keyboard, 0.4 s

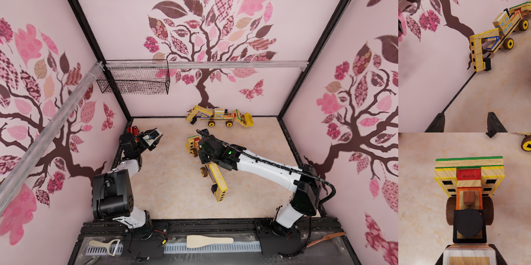R 27 680 436, -30 72 63, 92 4 39, 31. L -226 677 552, 52 15 84, 63 59 -50, 39. Camera 887, 0 77 63, 100 0 0

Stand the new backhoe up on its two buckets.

R> a19 f16 s5 k1 e15 x13 L> a39 f17 w24 k10 q11 l6 x1
